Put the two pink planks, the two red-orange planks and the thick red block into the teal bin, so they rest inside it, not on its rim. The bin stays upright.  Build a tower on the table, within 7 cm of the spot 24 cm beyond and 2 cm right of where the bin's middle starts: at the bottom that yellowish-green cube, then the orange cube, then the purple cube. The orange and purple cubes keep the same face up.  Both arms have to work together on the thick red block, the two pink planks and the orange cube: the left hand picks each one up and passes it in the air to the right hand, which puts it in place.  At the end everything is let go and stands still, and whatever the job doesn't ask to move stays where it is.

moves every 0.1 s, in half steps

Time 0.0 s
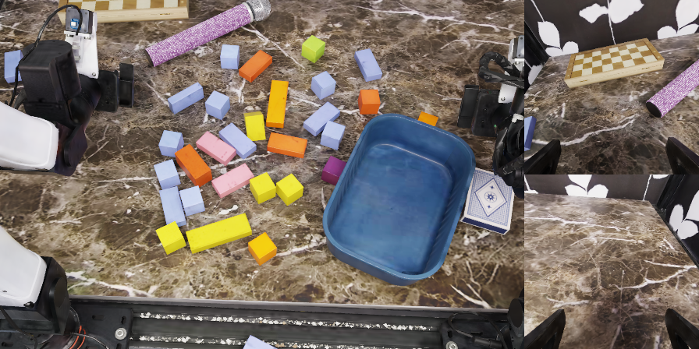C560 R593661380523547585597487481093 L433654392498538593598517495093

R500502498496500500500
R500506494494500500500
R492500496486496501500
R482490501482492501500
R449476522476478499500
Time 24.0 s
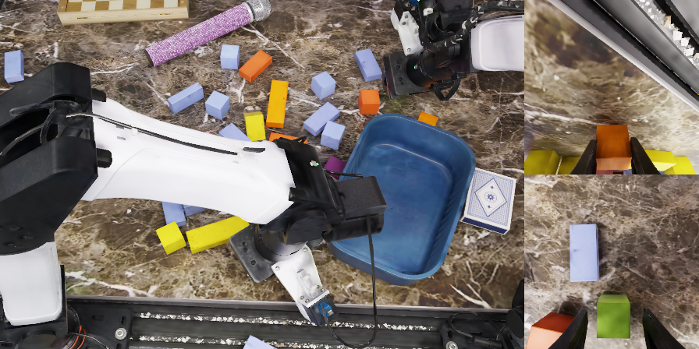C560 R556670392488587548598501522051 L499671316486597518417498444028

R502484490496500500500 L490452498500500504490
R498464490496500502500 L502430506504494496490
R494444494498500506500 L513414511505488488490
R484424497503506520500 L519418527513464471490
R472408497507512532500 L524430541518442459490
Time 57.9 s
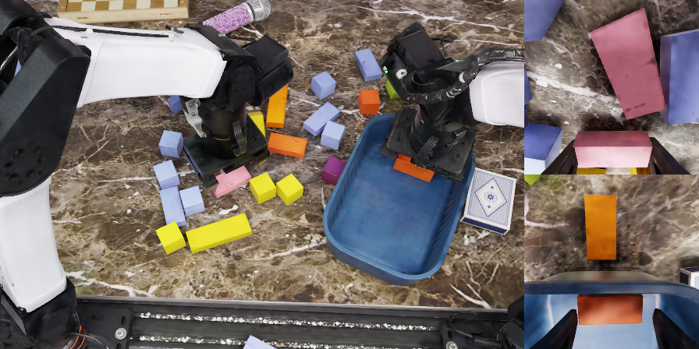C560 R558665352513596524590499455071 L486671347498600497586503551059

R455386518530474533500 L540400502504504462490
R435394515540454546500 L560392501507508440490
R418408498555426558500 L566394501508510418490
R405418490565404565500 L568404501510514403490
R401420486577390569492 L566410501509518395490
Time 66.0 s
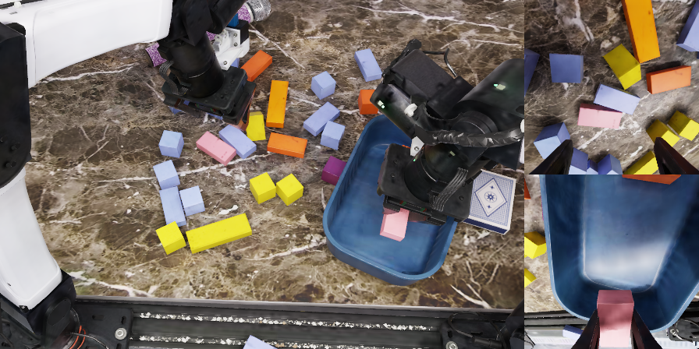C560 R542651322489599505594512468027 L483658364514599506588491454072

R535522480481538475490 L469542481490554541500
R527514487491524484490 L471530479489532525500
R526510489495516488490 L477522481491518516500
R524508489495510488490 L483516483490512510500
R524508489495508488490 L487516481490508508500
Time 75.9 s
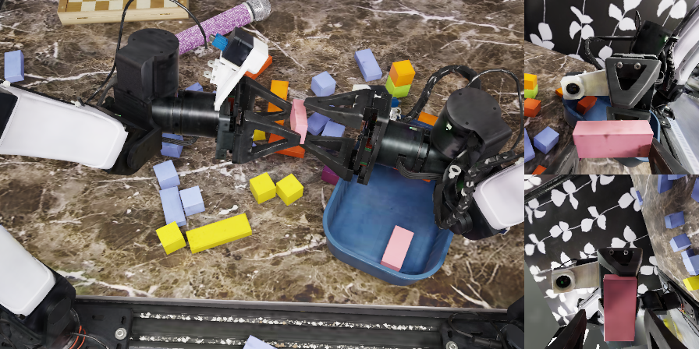C560 R511632346404498529487593465054 L509636346599513496501466406059

R496508508
R500508508
R500508506
R500506506
R500504506
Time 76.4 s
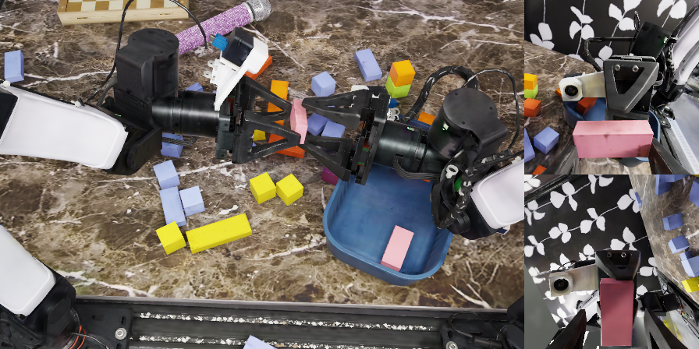C560 R511633346405499530488593465054 L509636346599513496501466406059

R500502504500502500461
R498502502500502500461
R500500500500500502480
R500498500500502502489
R500498500500502502489
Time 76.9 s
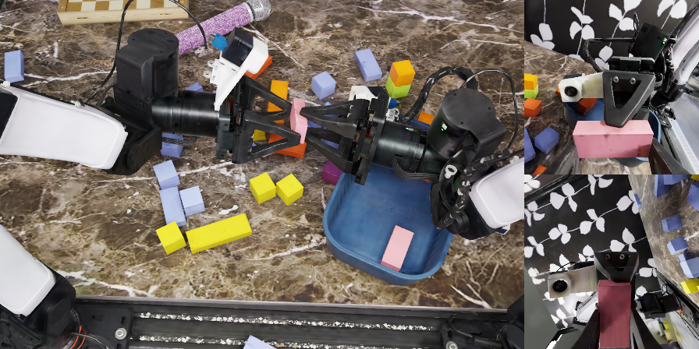C560 R511634347405499530488593465027 L509636346599513496501466406059

R500496500500502502489
hold
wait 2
L500500498500502500526
L500500500500502500526
L500500498500502500518
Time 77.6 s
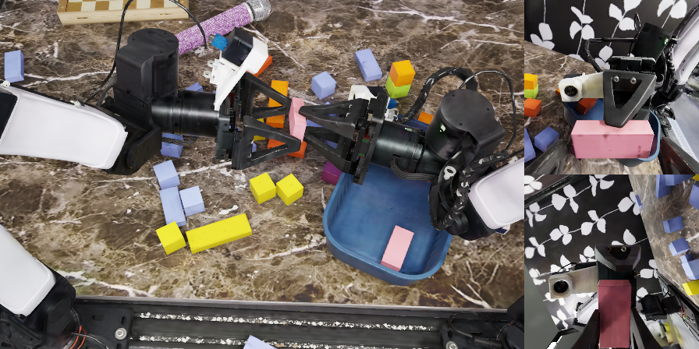C560 R510633347405498532487593465027 L509636346599513496501466406083

hold
R504502494500496500490 L498500498
R504502492 L498500496498502500500
R513506483498492498490 L488500493498504500500
R523510477498492496490 L479502489496506500500
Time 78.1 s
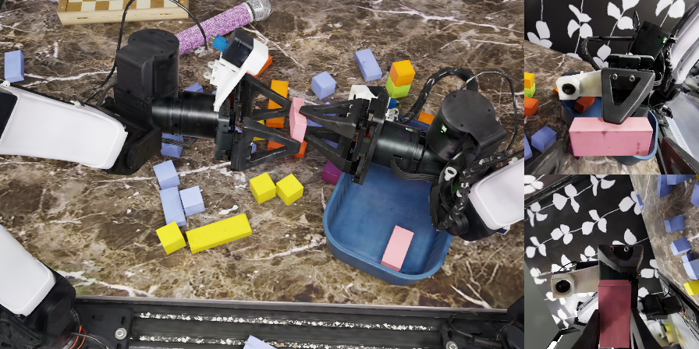C560 R511634347405498531487593465027 L509636345599513494499465407084

R535534466489484486490 L462504492494504504500
R542552458485478477490 L446504494492500506500
R546568448492464456490 L424508503493486514500
R547586436497452438490 L410516506493476520500
R549564432527440425490 L390524511497460532500
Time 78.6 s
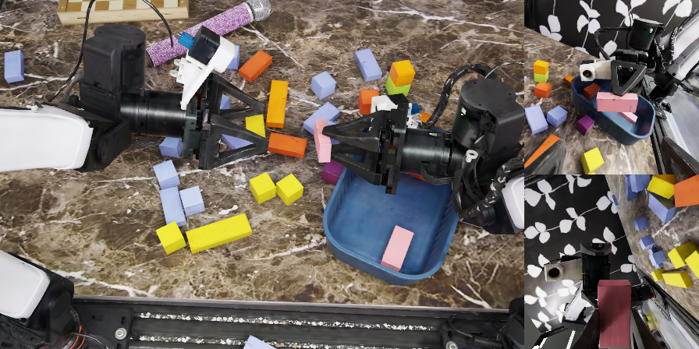C560 R519640343404516522508593465027 L497635346598519501509463408084

R553544430552430418490 L377532518502448540500
R565536427578414404490 L361536524508438548500
R575524423601400393490 L353542527510432554500
R584522418613384381490 L349546527511430556500
R594526416620374366490 L349546527510428554500
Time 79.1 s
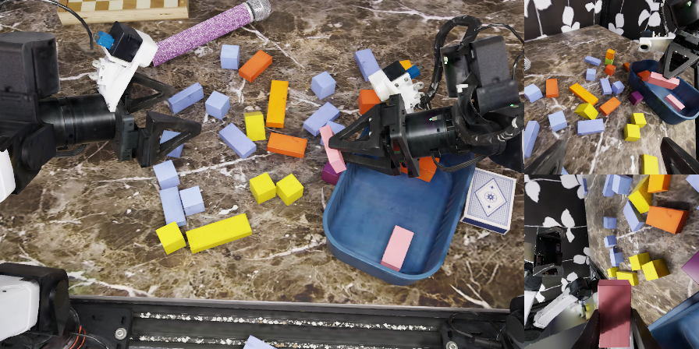C560 R523644342413548509548588502027 L470635352581538544553482417084

R600532411620368356490 L363542522506436548500
R602536407615364349490 L377536520504444540500
R592536408602374359490 L411526514501460530500
R582536420583392378490 L436520511501472520500
R569544443550426416490 L464516504499484514500
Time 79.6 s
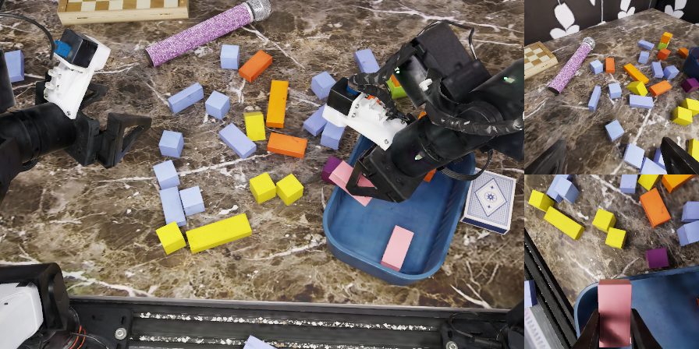C560 R529648330458590512557516581027 L452637356557549566576498436084

R552544464528454445490 L476512503498490508500
R543538474510476465490 L484510501498492506500
R535530474501486478490 L486508503500494504500
R523516479497492488490 L488506503500494504500
R519510479494494492490 L488506503
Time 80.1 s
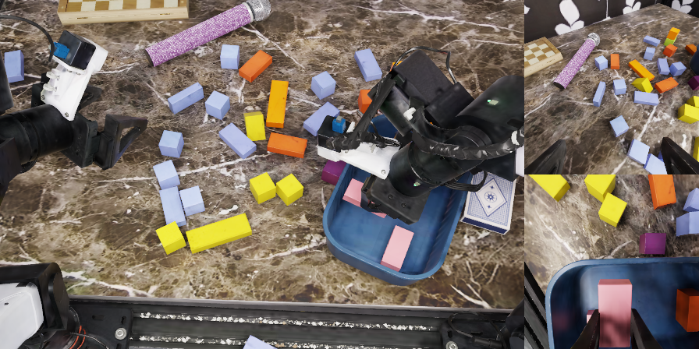C560 R534653328473595517547498588027 L451639356554550567578499437084

R515506479494496494490 L490504502
R513506479494496496490 L494502500
R513504479492496496490
R511504477492496496490
R511504479492496498490
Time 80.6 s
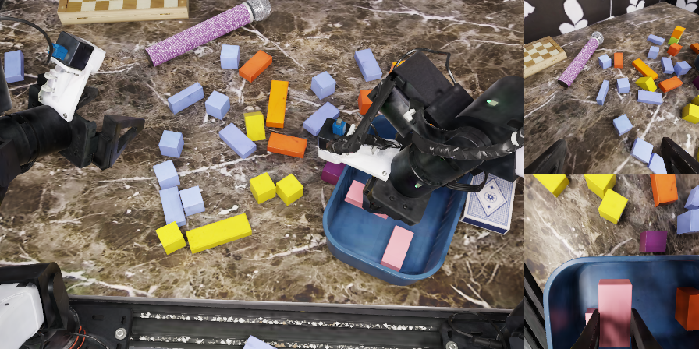C560 R535654328474595516546497589027 L450639356553551568579501439084

R509502482494498498490
R505502486
R502500492
R500502496
hold
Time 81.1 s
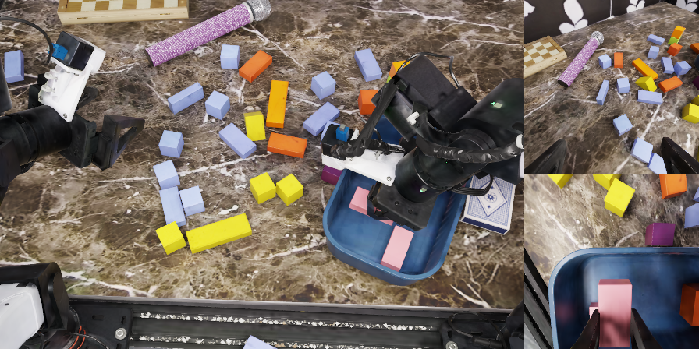C560 R536654326474596514545499589027 L450639356553551568579501439084

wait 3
R494506506502500502490
R489510513506500506490
R487534513506500506490
R487554513504500506490
R486562511
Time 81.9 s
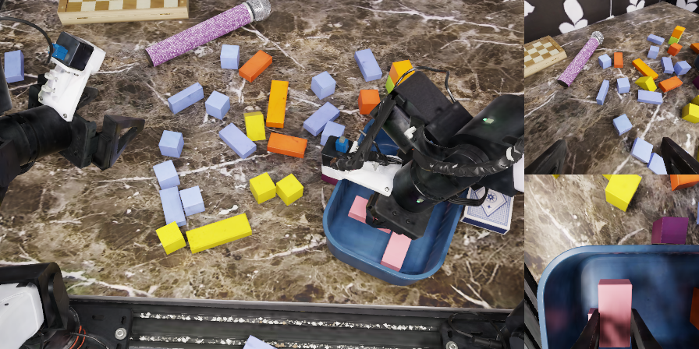C560 R536660325474596513545500589027 L450639356553551568579501439084

R487560513
R485550515506500504490
R485544517506500504490
R487534515504500504490
R493526512504502502490
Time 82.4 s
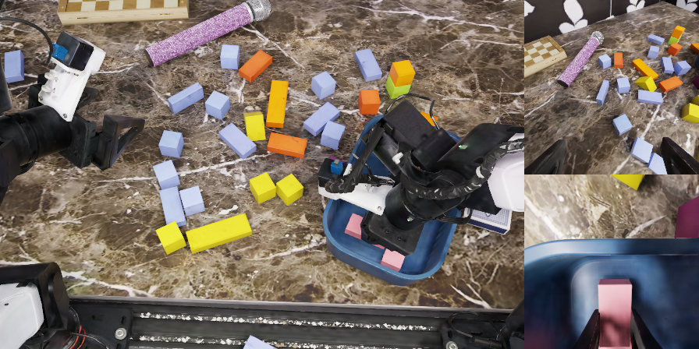C560 R536671324475596512544501590027 L450639356553551568579501439084

R493514512
R492506510
R494504510
R494504508
R496504508
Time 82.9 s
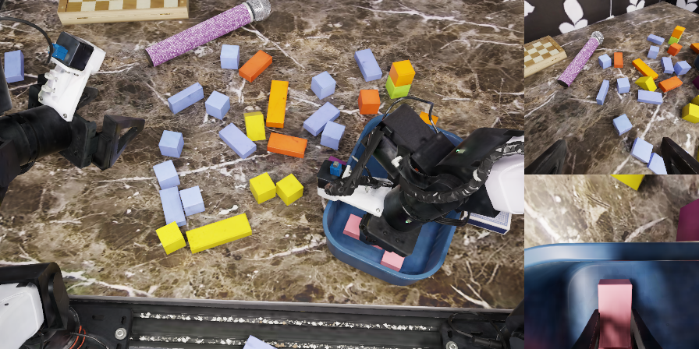C560 R536672324474596513544500590027 L450639356553551568579501439084

R496502508
R498502506500502500514
R498500506500502500513
R500500504500502500509
R500498504
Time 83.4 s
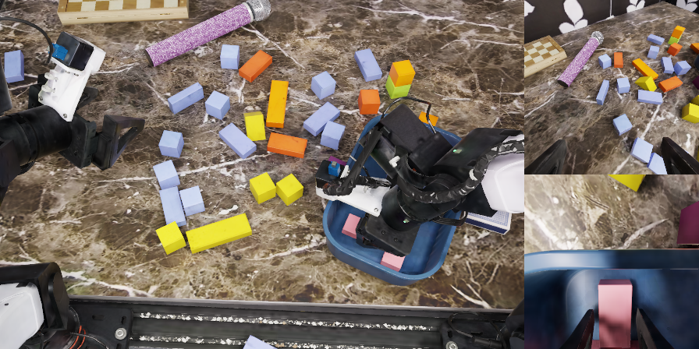C560 R536673325474596512544500590039 L450639356553551568579501439084

R502496502500500498500
R506494498498500496500
R510476494496500496500
R512456489494500494500
R510428492496500494500
R508406494
R510404502493502488500
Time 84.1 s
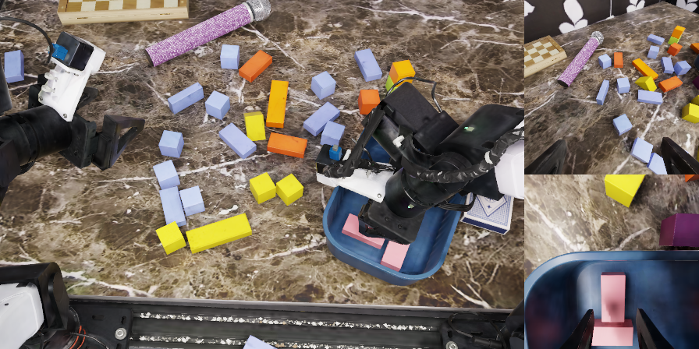C560 R535662326475596512545500590039 L450639356553551568579501439084

R512412505489502478500
R505432532478502459500
R498450552467502443500
R482476579465500438500
R474488591467500439500
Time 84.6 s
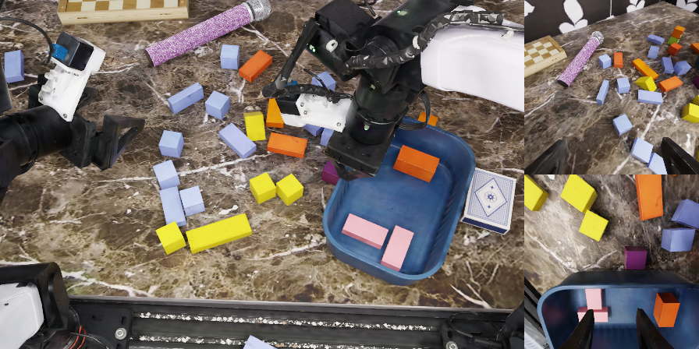C560 R526650342496600502546500589039 L450639356553551568579501439084

R479516575478500455500
R487538559484500467500
R513554513487500475500
R522558497489500482500
R525544487491500486500
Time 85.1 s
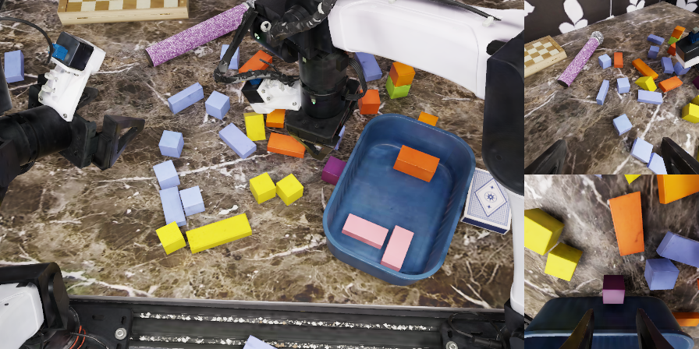C560 R521659352511599495546499589039 L450639356553551568579500439084

R523534485492500490500
R516520491494498492500
R516514491494498492500
R516510491494500492500
R516510491494500492500
R516510491494500492500
R516510491494498492500
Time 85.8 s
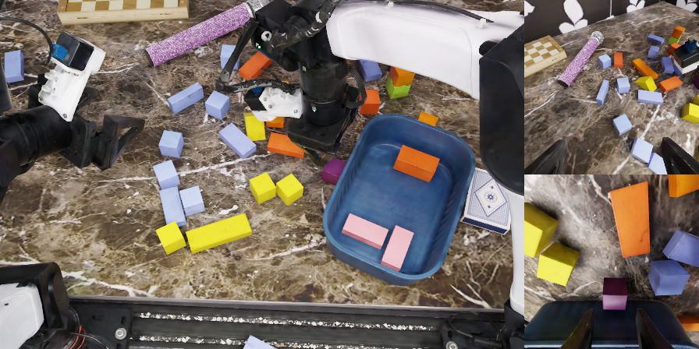C560 R522662351512599494546500589039 L450639356553551568579500439084

R516508491494500492500
R514504491496500494500
R512500491
R508498494
R504496496
